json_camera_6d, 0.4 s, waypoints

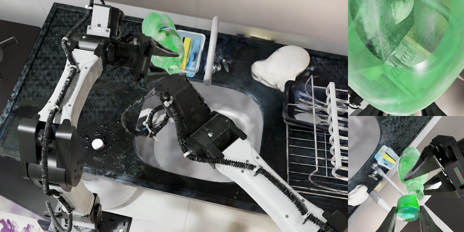R 9 -73 837, -13 -53 84, -58 -65 -49, 31. L -7 -128 893, 93 11 35, 28 -83 -48, 45. Camera 1029, 0 -41 -91
{"right": {"position": [0.009, -0.073, 0.837], "rotation": [-0.803, 0.552, 0.223, -0.582, -0.647, -0.492], "gripper": 0.031}, "left": {"position": [-0.007, -0.128, 0.893], "rotation": [-0.246, -0.540, 0.805, 0.277, -0.835, -0.476], "gripper": 0.045}}

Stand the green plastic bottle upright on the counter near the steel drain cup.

{"right": {"position": [0.005, -0.095, 0.827], "rotation": [-0.827, 0.506, 0.247, -0.548, -0.621, -0.561], "gripper": 0.000}, "left": {"position": [-0.010, -0.151, 0.900], "rotation": [-0.244, -0.594, 0.767, 0.244, -0.803, -0.544], "gripper": 0.000}}
